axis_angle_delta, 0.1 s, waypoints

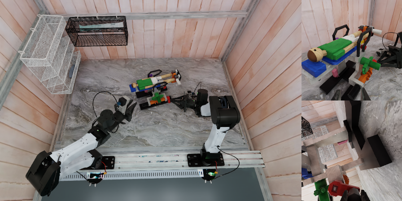R 356 -155 61, 37 90 -24, -35 -10 -93, 16. L 266 86 208, 76 -64 -11, -64 -77 0, 24. Camera -148 -5 966, 49 0 -87, -2 -100 -1

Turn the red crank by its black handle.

right position: -1.0 0.0 2.5; rotation: 0.20 -0.79 0.58 3.9; gripper: 1.2
left position: 0.2 0.0 0.2; rotation: -0.92 0.01 0.39 0.8; gripper: 2.4
